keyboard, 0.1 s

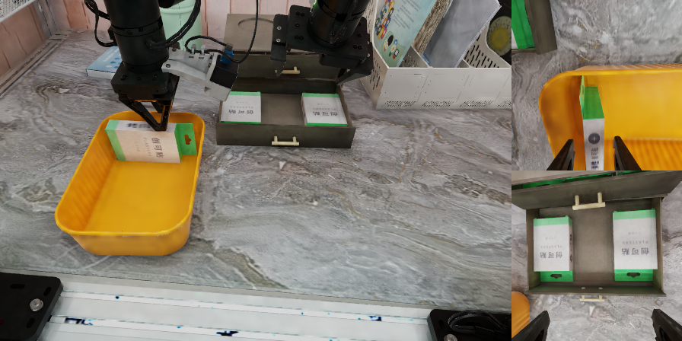R 88 258 487, -10 90 43, 99 12 -2, 88. L -126 301 429, 5 100 6, -3 7 -100, 34. Camera 397, 2 69 73, 100 -3 0

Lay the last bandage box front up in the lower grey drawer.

R> r2 s1 L> d1 f2 w1
